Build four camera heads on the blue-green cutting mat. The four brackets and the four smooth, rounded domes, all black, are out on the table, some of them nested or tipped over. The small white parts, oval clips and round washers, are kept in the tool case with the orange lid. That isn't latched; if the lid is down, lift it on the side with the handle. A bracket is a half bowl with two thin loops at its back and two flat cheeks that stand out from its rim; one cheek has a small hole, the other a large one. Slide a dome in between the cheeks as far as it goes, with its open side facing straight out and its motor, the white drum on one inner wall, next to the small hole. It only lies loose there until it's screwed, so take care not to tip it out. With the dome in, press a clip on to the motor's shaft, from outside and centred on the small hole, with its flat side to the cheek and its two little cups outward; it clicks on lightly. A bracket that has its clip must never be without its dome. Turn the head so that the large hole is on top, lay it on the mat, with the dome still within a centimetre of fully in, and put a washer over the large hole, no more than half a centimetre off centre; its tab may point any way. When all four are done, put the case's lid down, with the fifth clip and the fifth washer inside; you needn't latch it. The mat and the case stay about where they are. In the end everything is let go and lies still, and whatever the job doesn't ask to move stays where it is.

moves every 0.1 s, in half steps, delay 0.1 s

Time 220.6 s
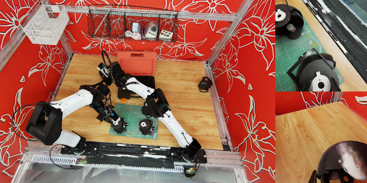C558 R439706406424548543549499587004 L471703320557573462441504419026

hold
hold
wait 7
R500458496493502522497 L498500498498500502500
R500418492484504545497 L498500496
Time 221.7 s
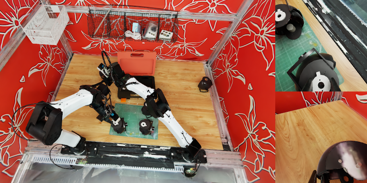C558 R439707406424548543548499588004 L471703320557573462441504419026

R523374485474508566497 L497492490494500502514
R545312485471512582497 L497482484490500501510
R562256493475516594497 L503448486484496493505
R566226496480518601497 L512416491479490483500
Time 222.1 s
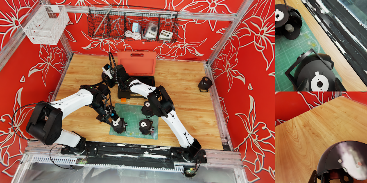C558 R444704402417541539551525582004 L470703319556573461441502419037

R567232488480518603497 L517378523468470468500
R569260478474514600497 L517356549457452456500
R573286474469514596497 L510344578445436449500
R575298474467514596497 L511344590437430445500
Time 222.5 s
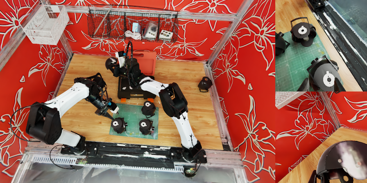C558 R455672403412508547543556571004 L472687326570561464454501411036

R581300475467516596497 L507354592435432446500
R589296479467518596497 L505358590439436447500
R593296479467520596497 L502374580447446453500
R599298478467522596497 L502386574453454457500
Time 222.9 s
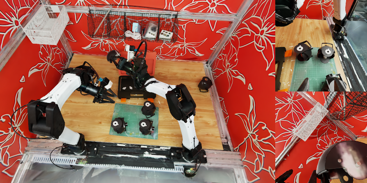C558 R464649400418482555520580556004 L472668341591535480486483403036

R601308478467522596497 L502398566466460462495
R603320480465522594497 L501400558476464467495
R595332475465520592497 L499412550484468471493
R587338471467516588497 L499422550487472475500
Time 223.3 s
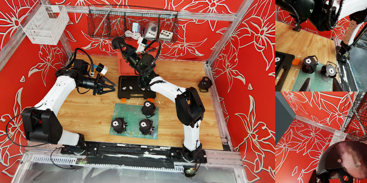C558 R477623399438461568490590542004 L472656350598520497504466406030

R578340468471514582497 L497428554489472475500
R576342466474512576497 L497428554491474476500
R570362466480510563497 L493420548493470474500
R560384469481508553497 L489410547494466472500
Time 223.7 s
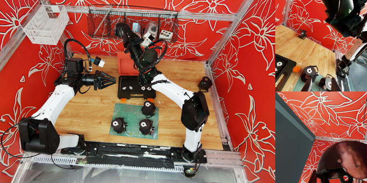C558 R485600396459450577459585534004 L472650357599511508512454412027

R545416475484504541497 L483404555488454465495
R533438478486502531497 L478398565482444459495
R523462483489502521497 L473378584475432451500
R517474483493500512497 L467360596471424444500
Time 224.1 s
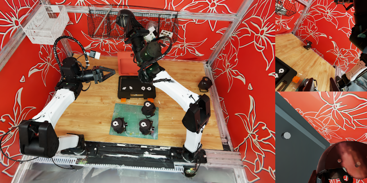C558 R491587393472447580444577531004 L471641366596501528523440423023

R513480483494500508497 L473342594473424441500
R513480483496500506497 L473324590477426441500
R513478481498500506497 L482326573485438449500
R513476479500498508497 L490352565486448457500
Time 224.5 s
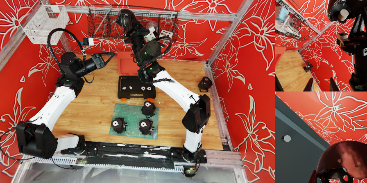C558 R491587394473449582444577530004 L471622377581488557528423443023

R513474479500498508497 L499404558488464469500
R513474479500498508497 L505442552491474480500
R513476479500500506497 L502470542495482488500
R511478483 L502476530500488492500
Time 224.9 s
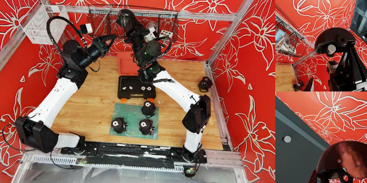C558 R491587393474449582442576529004 L474608385570483569526416453023

R507486490 L497470514506490494500
L494464504510494493500
R496508506 L492462498512494493500
R494510506 L490462497512494493500
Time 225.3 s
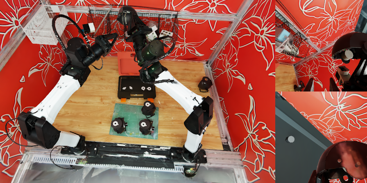C558 R493583391475447581440574530004 L475609389568485572527414457023

R494508506 L490464499512496493500
R494508504 L492464496512496493500
R496508504 L492466496512496495500
R496508504 L494472496512496495500
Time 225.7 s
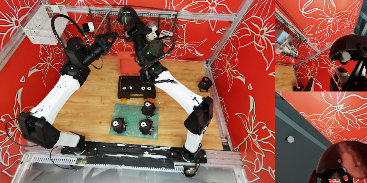C558 R493583391475448581441575530004 L475608389567484572526414456023

R496508504 L496480496508498498500
R496506504 L498488496506500498500
R496506504 L500494498
R496506504
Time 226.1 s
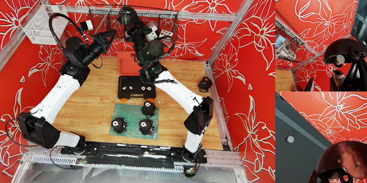C558 R493583391475448581441575530004 L474605389566480573525415453023

R496506504
R496506504
R496506504
R496506504
R496506504
R496506504
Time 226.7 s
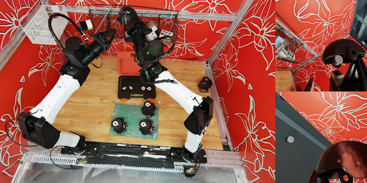C558 R493583391475448582441575530004 L474604389566479572525416453023

R498504502
hold
hold
hold
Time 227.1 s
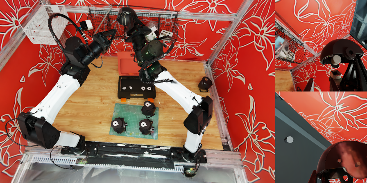C558 R493584391475448582441575529004 L474604389566479572525416453023

R490506507496496494497 L496500498493504490500
R483512515491494488497 L494498496489508481500
R477510525489494485497 L484506503485508475500
R478502533489494485497 L474516507482508473500
R480496533489494487497 L475526515483504477500
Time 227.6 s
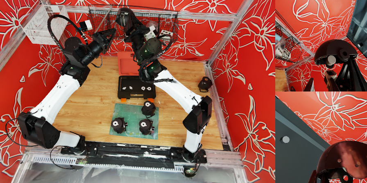C558 R490585393471452583444578526004 L473604389566477572517412456023

R486496533489494487497 L481524519487502481500
R491500527491496490497 L501512518491504486500
R493502520494496492497 L511508523496504492500
R495504514494498494497 L515508525
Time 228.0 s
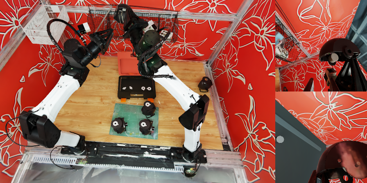C558 R488583397468456584447582523004 L471606391564475573508408462023

R497504512496498496497 L515498519
R500500508 L508488508
R502498504 L506484500
R504496504 L506490500
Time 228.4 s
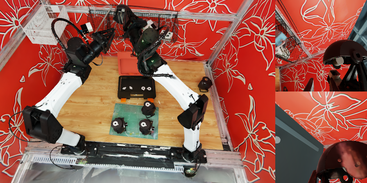C558 R487584398467459585449584521004 L472607394564477573507407464023

R504496504 L504492500
R504494504 L504494500
R504496502 L504494500
R502498502 L504494500
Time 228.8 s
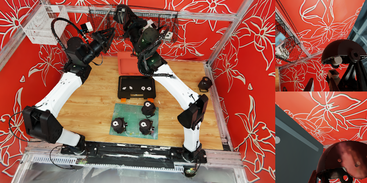C558 R487584398466459585449584521004 L472607394564476573507407463023

R502500500 L504496500
hold
hold
hold
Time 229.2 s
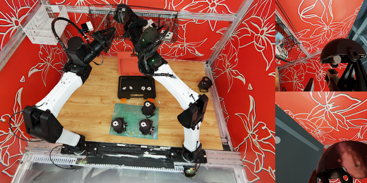C558 R487584398466458584449583521004 L473606394565475572507407463023

hold
L502500508
L507498514500498502500
L517496523
L524496529
L526498531
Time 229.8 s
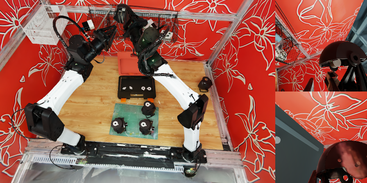C558 R487584399466458584449583521004 L475605396564474572506408462023

L522502529
L520504527
L519504525
L519506525
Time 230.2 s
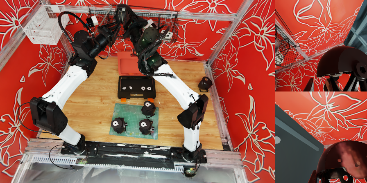C558 R487584399466458584449583520004 L479602401564473572505408461023

L519510523496500504500
L515512519496500504500
L511512513
R500496498 L504512508
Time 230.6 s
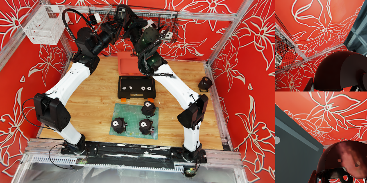C558 R487584399466459585449584520004 L481602404564473572505408461023

R500496498 L502512504496498504500
R500496498 L502512504496498506500
R500496498 L502514504496500506500
R500496498 L502514504496500506477
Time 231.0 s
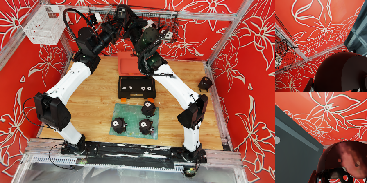C558 R487584399466459585449584520004 L482601404564473572505408461023

R502496498 L502512504498500504477
L500506500500500502490
R504494498 L496496498498500496493
R504494498 L496496498498502496494
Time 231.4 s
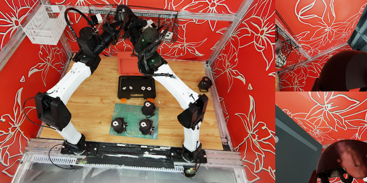C558 R487585399465459585451585520004 L482604405565476573509408461007

R504492498 L496494498498502496494
R504494498 L496496498
R504494498 L500496496
R504494498 L500496496
R504494498 L500496496
R504494498 L500496496
R504494498 L500496496
R504494498 L500496496
R502494498 L500494496
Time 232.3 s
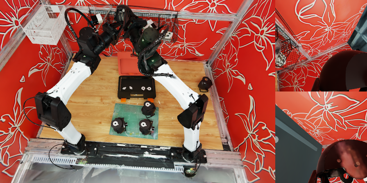C558 R487585399465460585451585520004 L482604405565476572509408462007

R502494498 L498496496
R502494498 L500494496
R504494498 L498494496
R502494498 L498494498
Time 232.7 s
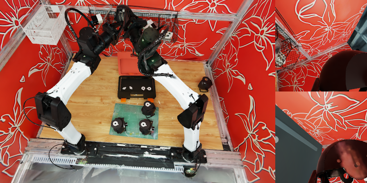C558 R487585399465460585451585520004 L483604405565476572508408462007

R502494498 L498496498
R504492498 L498496498
R504492498 L498496498
R506490494504500506519 L498494498
R509488489504500506519 L498496498
R517498477506504502514 L494496500504494502495
R516522469501506490500 L494496502508492508495
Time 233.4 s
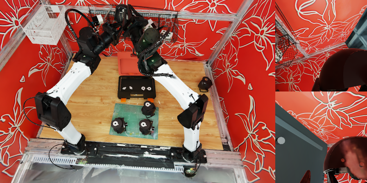C558 R488582398467455583443579520022 L483604404567476571502406466005

R521538453499508484500 L494500504510492507495
R521546445497506480500 L496500504511492509495
R504552456495504476500 L496500502508494508495
R488556473493504474500 L500500500508496508495
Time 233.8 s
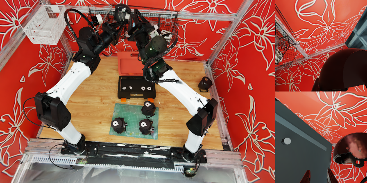C558 R495582389470452583439576522022 L483603404566476572504407465005

R476556497492504472500 L500500500506498504495
R471560512490506470500
R465560514490504467500
R461560512492502464500 L502504500
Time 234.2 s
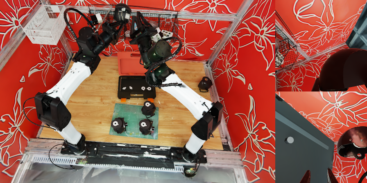C558 R497582386471450582437575523022 L482603404565475572507408461005

R463574510491496452500 L502506500
R466590506491492440500 L502508500
R504616504488492425500 L502508500
R540634504487492413500 L502504500
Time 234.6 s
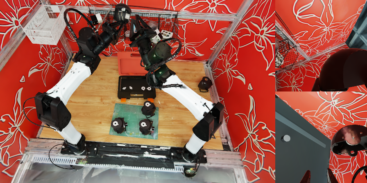C558 R496586385465453581442579520022 L482603404565475572507408461005

R572650504487494405500
R576656502486490401500
R570670500482486399500
R568682500480484397500
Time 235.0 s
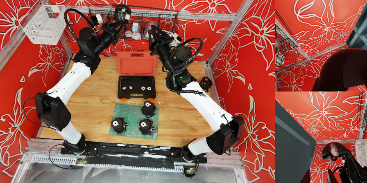C558 R515597384454467583467593519022 L482603404565475572507408462005

R570692500476484397506
R576694498476484399506
R582692493477482403514
R588690489475482405511
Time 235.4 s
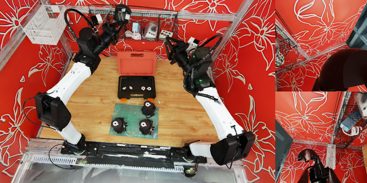C558 R531610385448487584498599514027 L482603404565475572507408462005

R591688487475480407522
R595684483475480409517
R599678480473478411526
R599674480473478415518
